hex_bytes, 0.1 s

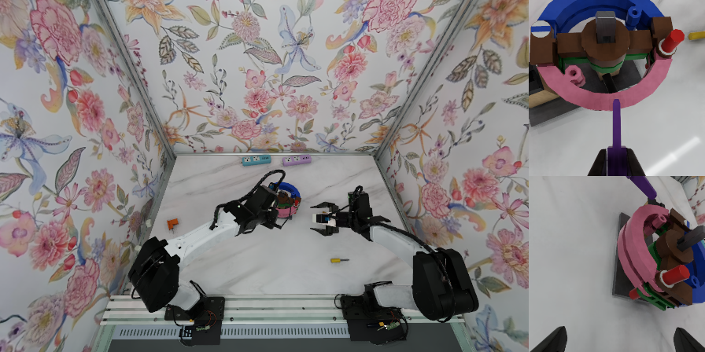R 196 771 418, -81 50 32, 4 -49 87, 77. L 26 738 418, 36 79 49, 87 -9 -49, 12. Camera 892, 0 77 63, 100 0 0

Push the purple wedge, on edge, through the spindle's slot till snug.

7EF8267F57EF7E68952CB80A80683F80A804801FFF
